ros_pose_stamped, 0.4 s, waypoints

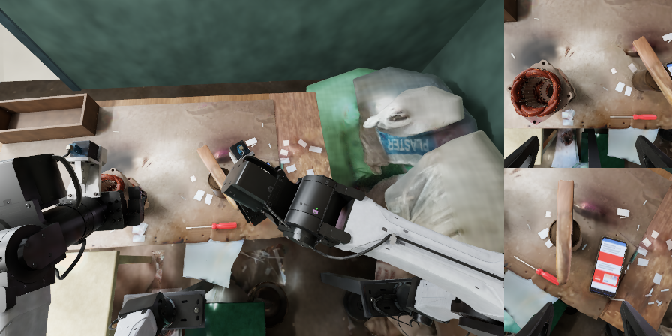R 257 63 207, 43 23 -87, 50 -86 2, 66. L 240 337 254, 48 0 -88, 1 -100 0, 94. Camera 113 78 727, 35 -2 -94, -5 -100 0
right_pose: {position: {x: 0.2566, y: 0.0627, z: 0.2073}, orientation: {x: -0.933, y: -0.255, z: -0.246, w: 0.058}}
right_gripper: {position: 0.0656}
left_pose: {position: {x: 0.2398, y: 0.3374, z: 0.2541}, orientation: {x: 0.969, y: 0.004, z: 0.247, w: 0.000}}
left_gripper: {position: 0.0940}

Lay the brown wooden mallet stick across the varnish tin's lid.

right_pose: {position: {x: 0.2502, y: 0.0539, z: 0.2226}, orientation: {x: -0.933, y: -0.244, z: -0.257, w: 0.061}}
right_gripper: {position: 0.0664}
left_pose: {position: {x: 0.2392, y: 0.3373, z: 0.2534}, orientation: {x: 0.969, y: 0.002, z: 0.246, w: 0.000}}
left_gripper: {position: 0.0943}
